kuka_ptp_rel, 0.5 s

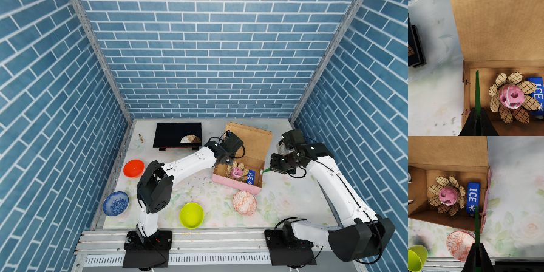R joints 9 69 69 -71 -8 23, 245 -244 207, 29 18 -94, -19 -95 -24, 5. L joints -51 109 93 -44 -20 -28, 338 -37 171, 56 -17 -81, -32 -95 -2, 5. Camera -135 77 889, 64 -2 -77, -1 -100 1

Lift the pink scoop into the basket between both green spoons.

R: PTP_REL {A1 -0.48, A2 0.04, A3 0.01, A4 0.04, A5 -0.46, A6 -0.01}
R: GRIP(0.0)
L: PTP_REL {A1 -0.08, A2 -0.04, A3 -0.19, A4 0.18, A5 -0.17, A6 0.00}
L: GRIP(0.0)
